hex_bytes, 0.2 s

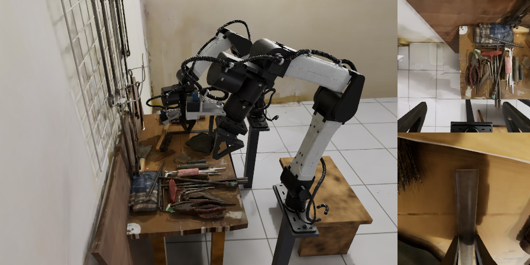R -46 724 1099, 1 100 0, -12 0 99, 19. L 40 441 610, -45 89 -3, -8 0 100, 94. Camera 737, 0 56 83, 100 0 0

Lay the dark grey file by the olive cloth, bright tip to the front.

8098037E47FD814819F6F800800800800800800000
